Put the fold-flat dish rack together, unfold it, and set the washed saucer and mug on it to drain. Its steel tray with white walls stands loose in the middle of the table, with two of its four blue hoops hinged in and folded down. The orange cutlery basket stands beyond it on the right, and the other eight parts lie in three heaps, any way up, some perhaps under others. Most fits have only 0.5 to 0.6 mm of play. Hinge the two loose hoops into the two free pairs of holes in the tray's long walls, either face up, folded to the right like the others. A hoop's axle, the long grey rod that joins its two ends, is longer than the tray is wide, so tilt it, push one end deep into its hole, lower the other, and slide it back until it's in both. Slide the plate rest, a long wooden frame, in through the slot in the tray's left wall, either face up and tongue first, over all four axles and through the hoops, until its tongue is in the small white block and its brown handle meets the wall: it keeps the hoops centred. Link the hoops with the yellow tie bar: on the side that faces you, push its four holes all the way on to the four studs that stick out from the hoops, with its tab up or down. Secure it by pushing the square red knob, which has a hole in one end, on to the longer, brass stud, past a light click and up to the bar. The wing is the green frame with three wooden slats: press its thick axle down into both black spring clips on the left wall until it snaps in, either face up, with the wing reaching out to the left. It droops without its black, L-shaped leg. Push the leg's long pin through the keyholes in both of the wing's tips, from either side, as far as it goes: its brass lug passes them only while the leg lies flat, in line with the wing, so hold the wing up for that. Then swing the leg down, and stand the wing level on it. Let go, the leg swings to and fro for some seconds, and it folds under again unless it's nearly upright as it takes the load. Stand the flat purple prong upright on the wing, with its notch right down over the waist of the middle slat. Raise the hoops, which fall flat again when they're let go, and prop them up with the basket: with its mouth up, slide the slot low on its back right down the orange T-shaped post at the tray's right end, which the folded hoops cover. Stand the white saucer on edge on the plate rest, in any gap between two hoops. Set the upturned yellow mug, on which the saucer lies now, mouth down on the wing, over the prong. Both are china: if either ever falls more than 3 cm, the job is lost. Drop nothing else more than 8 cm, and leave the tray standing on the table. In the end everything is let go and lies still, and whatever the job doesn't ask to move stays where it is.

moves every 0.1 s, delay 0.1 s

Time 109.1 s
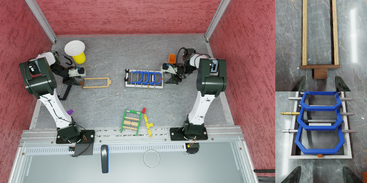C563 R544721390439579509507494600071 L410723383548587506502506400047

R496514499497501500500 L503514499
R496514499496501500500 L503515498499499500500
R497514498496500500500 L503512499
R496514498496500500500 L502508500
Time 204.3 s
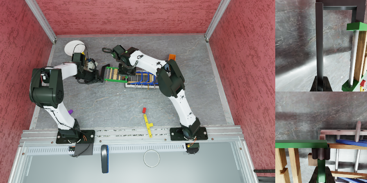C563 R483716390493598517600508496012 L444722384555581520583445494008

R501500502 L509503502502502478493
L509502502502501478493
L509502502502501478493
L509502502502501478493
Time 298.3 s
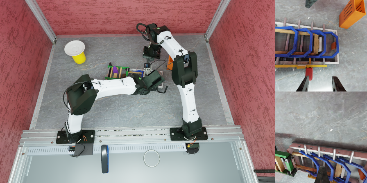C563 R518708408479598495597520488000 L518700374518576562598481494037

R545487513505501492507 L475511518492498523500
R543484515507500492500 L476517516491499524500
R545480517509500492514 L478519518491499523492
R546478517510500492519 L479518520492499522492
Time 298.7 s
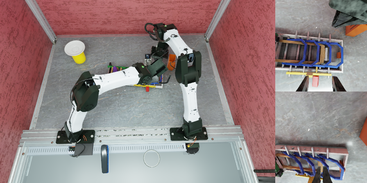C563 R531707409487599493598512485013 L515698381505581558600496498034

R544478517510500492510 L481519519493499520495
R546478517509500492500 L482526520493499520500
R545480516509500491500 L482529518493499519500
R542481515509499492500 L484530518493499518500
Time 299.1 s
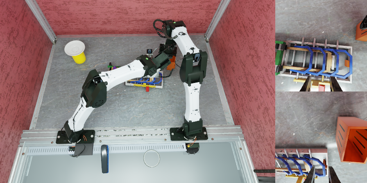C563 R544703411493600496598506483023 L514700389493583556600508500029

R533484513508499493500 L484527512494499515500
R526488514508499494500 L484528508494500513500
R521491515508499495500 L484528505495500511500
R519494515508499495500 L486528505496500510500
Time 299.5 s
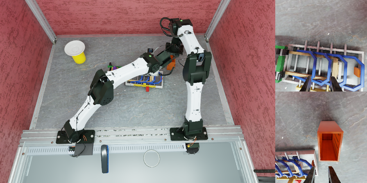C563 R552702412498600496598501482023 L511704392485584553599517501029

R519495515508499496500 L488528506496500508500
R518496515508499496500 L489526506496500507500
R516497515508499496500 L489525506496500507500
R515497515509499497500 L490525506497500506500
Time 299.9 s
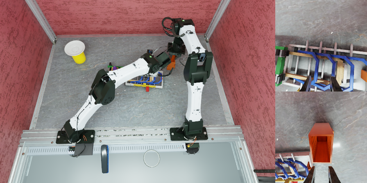C563 R555702412500600496598499482023 L510708393482584552598520502029

R514496516509499497500 L491525505497500506500
R514495516509500497500 L492524505497500506500
R513494517509500497500 L492523504497500506500
R510494516509500497500 L492522504497501506500
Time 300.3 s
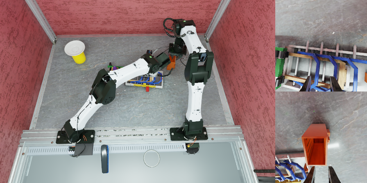C563 R557703412501600497598498482023 L509710394481583551598522502029

R508494515509499498500 L492518504497501505500
R508494515509499498500 L493515504498500504500
R507493515509499498500 L493515503498500504500
R507492516509499498500 L493515503497500504500
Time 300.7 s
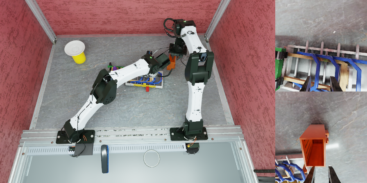C563 R558703413502600498598498483023 L509711394480583551597523501029

R506493514507500498500 L494514502497500503500
R505496510505500499500 L495511501498500503500
R502498506 L498505499
R501498504 L500501498
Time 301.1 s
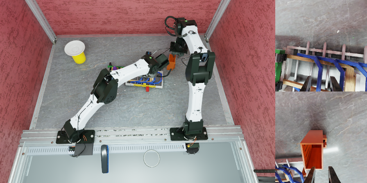C563 R559702416503600504598498483023 L507714395477584550597525501029

R499499501 L500501497
R499499500 L500501498
L500501498
L500501498
L500501498
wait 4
R500508502 L500504501500500499500
R500515503501500500500 L500507502
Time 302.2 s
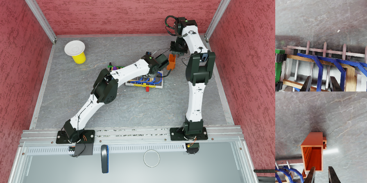C563 R559702417503600505598498483023 L507715395477584549597526501029

R500516504 L500506502501500498500
R500520501 L503504502502501497500
R500518502 L503502503502501496500
R500518500 L504497504503501496500
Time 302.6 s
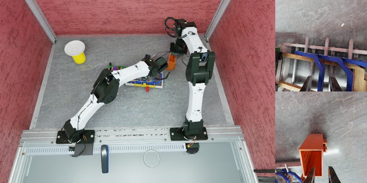C563 R559706417503600505598498483023 L505722394474584548596529500029

R500514500 L505490506503500495500
R500509501 L504491505502500495500
R500505502 L503494503502500495500
R500504502 L501496502501500496500
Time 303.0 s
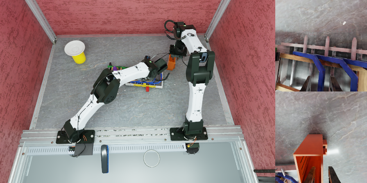C563 R559708417503600505598498483023 L505722394474583549596529501029

R500504500 L500498501500500496500
R500505499 L500498501500500497500
R500505499 L501498501499500497500
R500504499 L501498501
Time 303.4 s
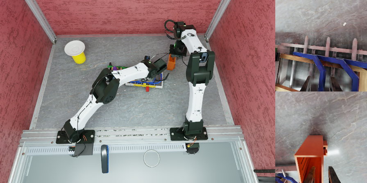C563 R559709417503600506598498483023 L505722394475583550596528501029

R500503500 L501498501499500497500
L501498501499500497500
L501498501499500497500
L501498501
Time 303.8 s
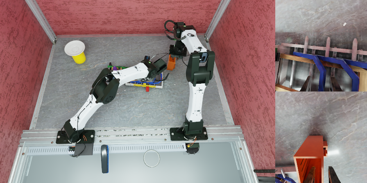C563 R559709417503600506598498483023 L505722394475583550596528501029

L501498500
L503496500
L505493499
L505493499
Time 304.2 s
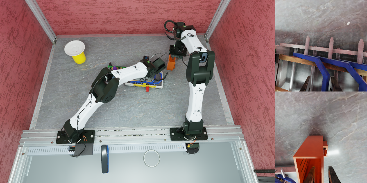C563 R559709417503600506598498483023 L504723395475584548596527501029

L504493500
L503493501
L502493501
L502494501
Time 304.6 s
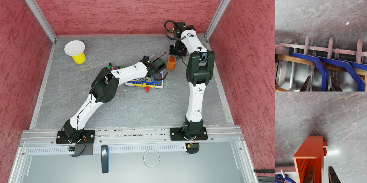C563 R559709417503600506598498483023 L504723395476584548596527501029

L501495501
L500496501
L500498500
L499499500
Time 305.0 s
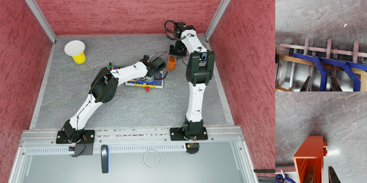C563 R559709417503600506598498483023 L504722395477584549597525501029

hold
R500502500 L499499500501500501486
R500503501 L499499500501500501485
R500504501 L499499500501500501492
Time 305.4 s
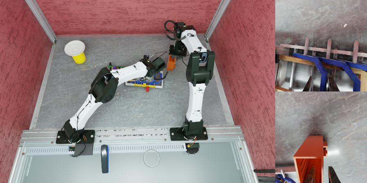C563 R559709417503600506598498483023 L505722395478584549597525501019

R500505501 L498499500
R500507500 L497498501
R501508500499500500500 L496497501
R500506500 L497496502500501500500
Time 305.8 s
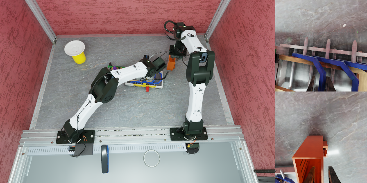C563 R559711416503600505598498483023 L505722395478584549597525501015

R500503502 L497496502
R500503502500500500477 L499495503500502497500
R500503502500500500477 L502495504500503495500
R500503502500500500493 L502492504499505492500
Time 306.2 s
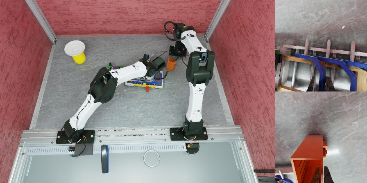C563 R559711416503600505598498483005 L505720395479584550597524500015

R500503502 L504490504498507490500
R500491500 L500489505498508488500
R500479499499500500500 L497489506498508487500
R500464499 L494491507498508487500
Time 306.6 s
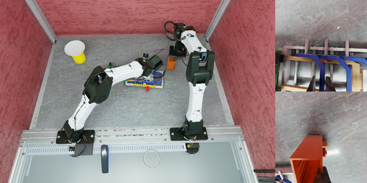C563 R559709416503600505598498483003 L504716394491585551599515493015

R500457498 L494493507497507488500
R501462494 L496497506497506490500
R501480489495500500499 L493499505497506491500
R501495488493500500499 L489500505497506491500
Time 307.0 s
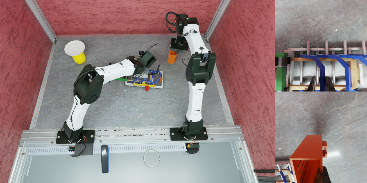C563 R559695419503599510598499483003 L502712395502586551599505488015

R501504489493500500498 L490501504497505493500
R501503493495500500498 L489502505497505492500
R501500496 L490504504497506492500
R501497498 L493505503497506493500
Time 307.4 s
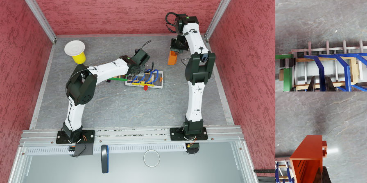C563 R559697417503600505598498483003 L497711395510586549599498484015

R501498499 L495503504498505494500
L499501505499504494500
L498501503499503494500
L496501504499503494500
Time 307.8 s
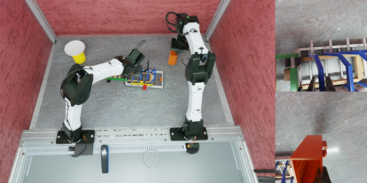C563 R559696416503600504598498483003 L494711394513587548598495482015

L495501504499502494500
L498501505499502495500
L502501505499502495500
L504501504499502496500
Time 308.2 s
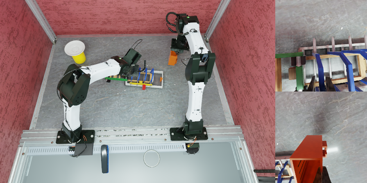C563 R560696416503600504598497483003 L492711394515587547598493482015

L505501504500502496500
L504501504500502496500
L504501504500502496500
L503501504500501497500
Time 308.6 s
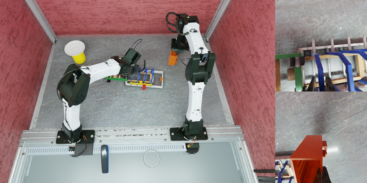C563 R560696416503600504598497483003 L493711395517587547598491480015

L502501503
L502501501
L501502500
L500502500
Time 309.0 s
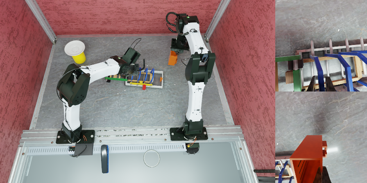C563 R560696416503600504598497483003 L493711396519586547597489480015

L499503500
L499503500
L499503500
L499502500
L499502500
L499502500
L499502500
R490498489501499500498 L499502500
R480497477501498500498 L499502500
R475494470501498500498 L499502500
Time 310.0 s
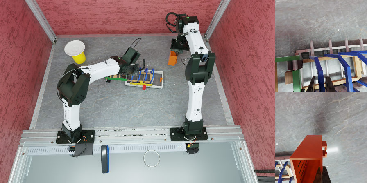C563 R559699413504600501599497483003 L493710396519586547597489480015

R469484468504497500498 L499502500
R468479471507498500498 L499502500
R474483471506499500498 L499502500
R475486470505500500498 L499502500
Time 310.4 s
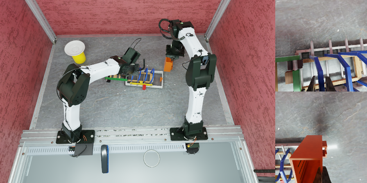C563 R549696402503600502599497489003 L493710396519586547597489480015

R476489469504500500498 L499502500
R477490469503501500498 L499502499
R479493474504501499498
R482496480504502499498
